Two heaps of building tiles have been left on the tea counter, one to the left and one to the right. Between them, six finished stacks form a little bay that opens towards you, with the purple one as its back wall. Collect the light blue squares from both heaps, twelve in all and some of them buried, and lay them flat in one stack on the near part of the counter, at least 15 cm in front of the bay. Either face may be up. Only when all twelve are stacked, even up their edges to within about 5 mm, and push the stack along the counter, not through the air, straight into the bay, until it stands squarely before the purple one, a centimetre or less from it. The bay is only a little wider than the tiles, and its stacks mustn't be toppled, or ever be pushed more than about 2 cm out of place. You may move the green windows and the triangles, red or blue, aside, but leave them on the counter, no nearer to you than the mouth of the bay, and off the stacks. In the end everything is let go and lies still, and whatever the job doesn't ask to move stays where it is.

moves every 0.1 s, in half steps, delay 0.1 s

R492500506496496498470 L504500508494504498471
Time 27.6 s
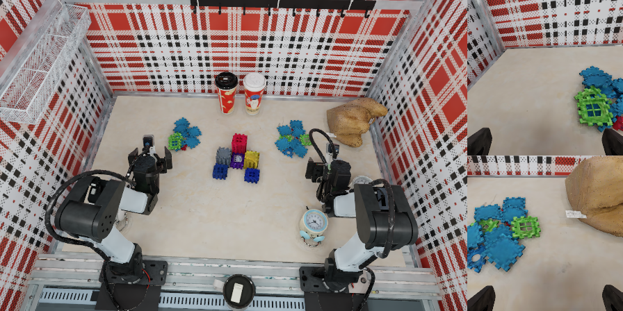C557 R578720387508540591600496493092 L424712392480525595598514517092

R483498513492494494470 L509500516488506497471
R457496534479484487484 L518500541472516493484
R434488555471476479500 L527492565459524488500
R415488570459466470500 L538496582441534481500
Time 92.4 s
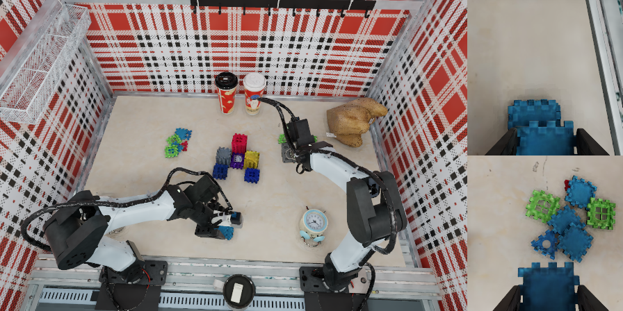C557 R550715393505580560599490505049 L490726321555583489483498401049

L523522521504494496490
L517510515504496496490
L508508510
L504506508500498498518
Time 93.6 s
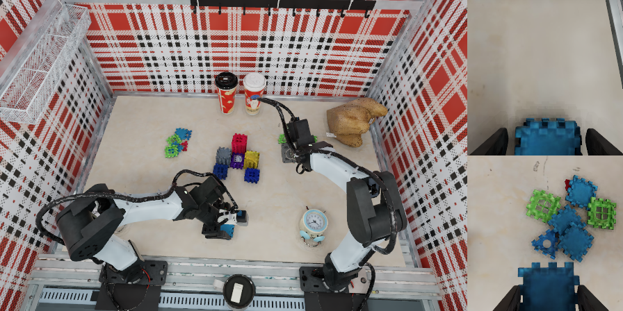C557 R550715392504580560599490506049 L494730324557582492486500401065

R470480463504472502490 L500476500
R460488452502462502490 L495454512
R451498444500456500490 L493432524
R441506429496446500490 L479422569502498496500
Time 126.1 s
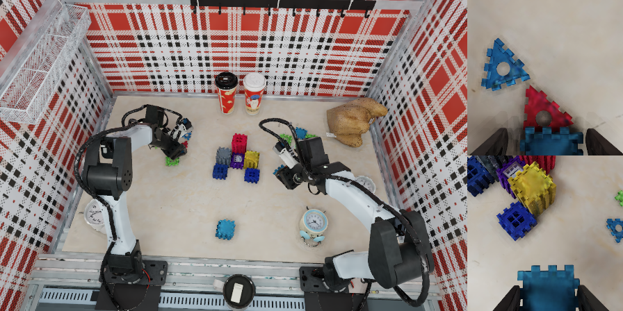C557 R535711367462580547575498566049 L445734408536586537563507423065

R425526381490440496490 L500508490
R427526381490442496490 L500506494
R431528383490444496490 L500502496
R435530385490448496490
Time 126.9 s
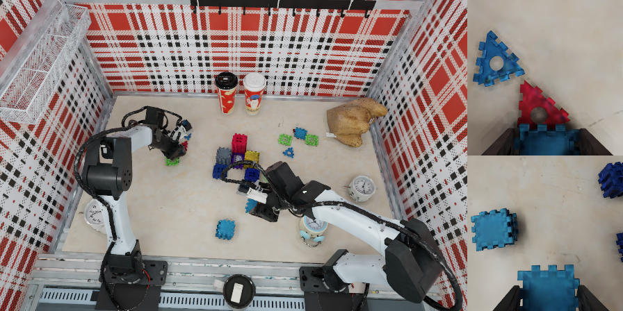C557 R510713337445581520528496596049 L445735407536586536563506423050

R466530423490482496490 L500500500500500500490
R473532437492490496490 L500500500500500500489
R476530449492496496490 L500500500500500500489
R482528463494502496490 L502492508
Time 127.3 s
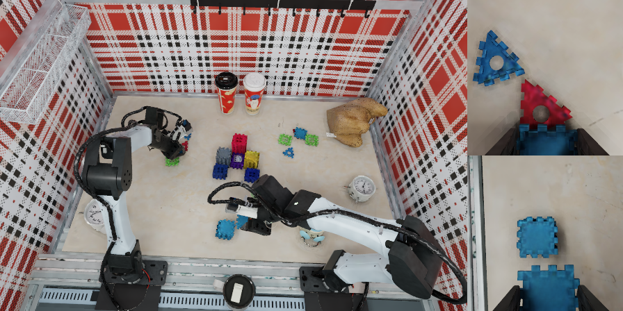C557 R503715325443582511514497599049 L444735407536586536564506423048

R487528471494504496490 L503484514
R497528480494506496490 L505474526
R505528488494506494490 L506462534
R510528494494506494490 L506440536502500500490
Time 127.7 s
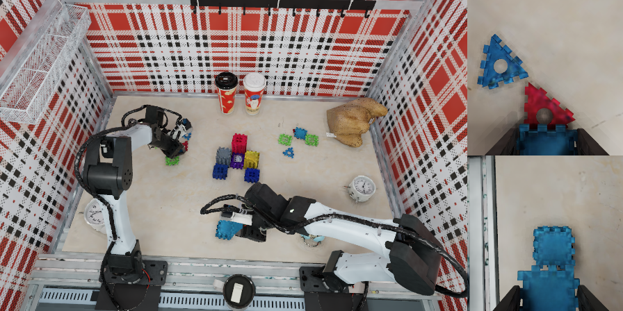C557 R499715322443581511513497599049 L445734409536586536564506423048

R510526494494504494490 L507426526502498500490
R510526492492502494490 L504396510502492500490
R510526492492502494490 L504372494502486500490
R510522492494502496490 L502382458500468500490
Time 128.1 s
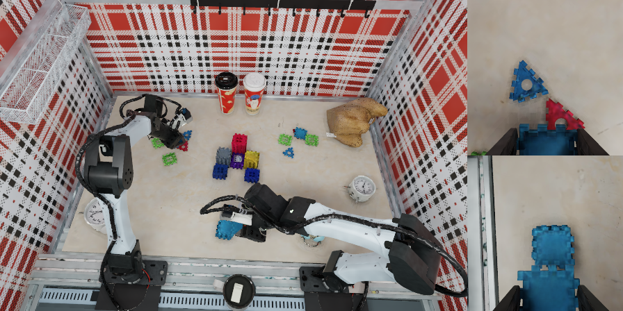C557 R499716322443582511515497599049 L445725413536585538565506424048

R506512494 L497396430498450500490
R502504496 L498434410494440500490
R498498500 L496472406488436501490
R498496500 L491506432486444505490
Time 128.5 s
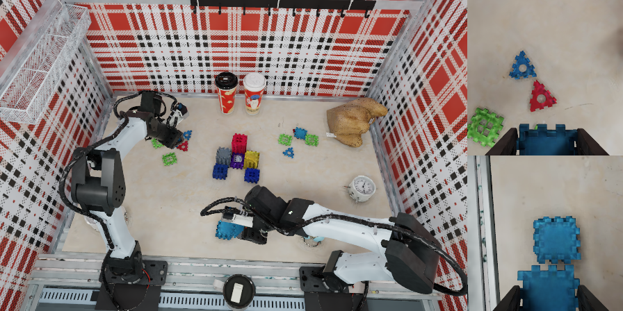C557 R501719321445583510516499599049 L446713402530586542578503438048

R498498498 L486516459488454507490
L487504487496468506490
L488490499502480504490
L492480504506488504490
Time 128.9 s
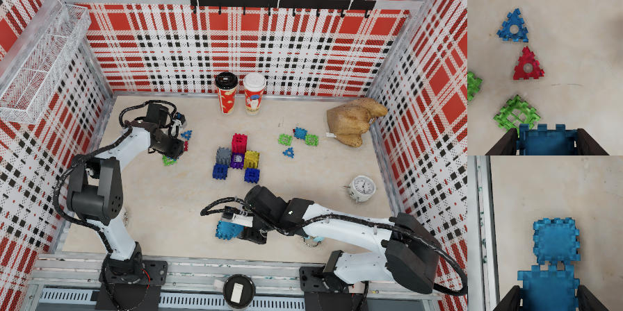C557 R500718321445583510516499599049 L445717394521590538589499454049

L496480506508492504490
L496480506508494504490
L496478506508496504490
L498478504508498504490
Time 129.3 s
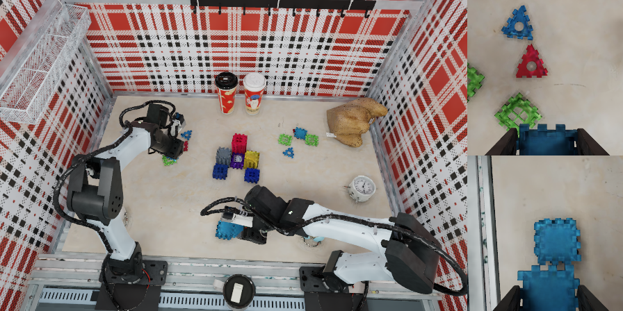C557 R500718321445583509516499599049 L445718394519590539590500457049

L500482504506500502490
L500488502
hold
hold
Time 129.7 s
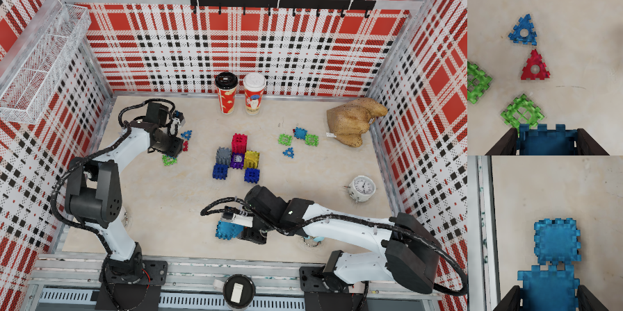C557 R500718321445583509516499599049 L444715395518589542591502458049

hold
R488500505
R476500509
R447502522
R420498536500498500490
R420504538
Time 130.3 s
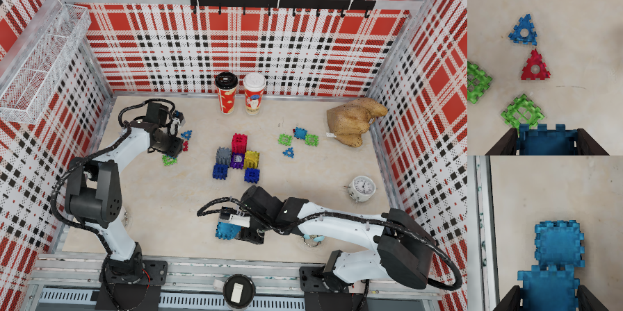C557 R497720321446584507515501599049 L444715395517589542591502458049

R437516531502500506490
R467524516
R478524511
R486514507
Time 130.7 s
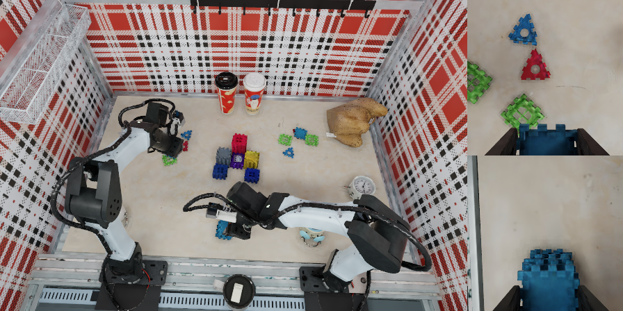C557 R489723325445583507514501599049 L444715395517589542591502458049

R492512502
R496508500500500500517
R496508500500500498517
R498510498500500498512
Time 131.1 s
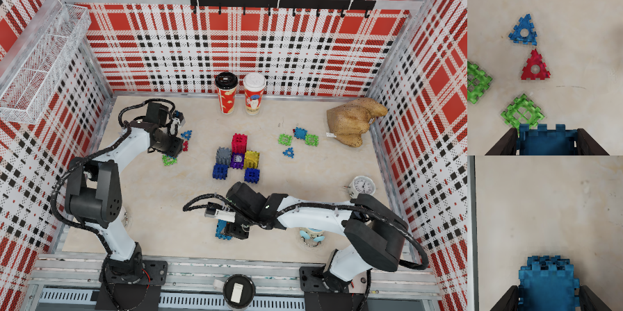C557 R488724326444582508515500599058 L444715395517589542591502458049

R500510498
R500508500
R502506502
R502504502 L506492494502504500490
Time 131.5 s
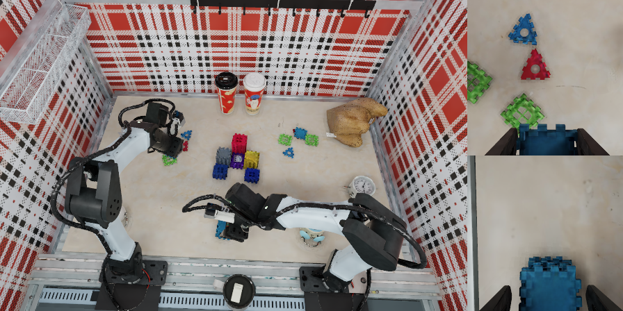C557 R488725326444582508514500599064 L444715395517589542591502458049

L509484488504508500490
R500486502 L515482473506516500490
R500472502 L522482459506524500490
R511452514 L529494441502534500490
